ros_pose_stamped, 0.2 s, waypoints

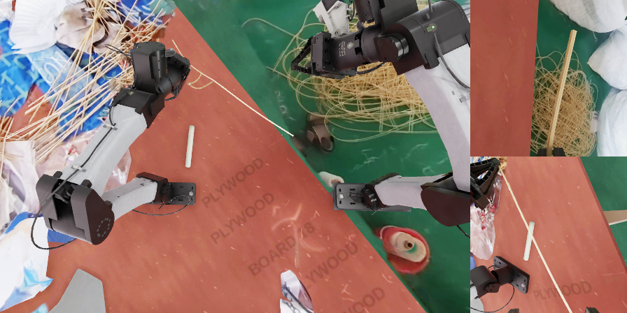R 263 -82 307, 14 65 -75, 15 -76 -63, 41. L 362 217 159, 73 -18 -66, 49 -53 69, 6. Camera -5 -6 844, 15 11 -98, 2 -99 -11
right_pose: {position: {x: 0.2625, y: -0.0822, z: 0.3067}, orientation: {x: -0.934, y: -0.048, z: -0.095, w: 0.341}}
right_gripper: {position: 0.0406}
left_pose: {position: {x: 0.3619, y: 0.2174, z: 0.1595}, orientation: {x: 0.816, y: 0.403, z: 0.317, w: 0.266}}
left_gripper: {position: 0.0059}

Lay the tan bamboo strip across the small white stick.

right_pose: {position: {x: 0.2526, y: -0.0376, z: 0.3051}, orientation: {x: -0.910, y: -0.044, z: -0.038, w: 0.411}}
right_gripper: {position: 0.0398}
left_pose: {position: {x: 0.3469, y: 0.2208, z: 0.1757}, orientation: {x: 0.787, y: 0.399, z: 0.325, w: 0.341}}
left_gripper: {position: 0.0000}
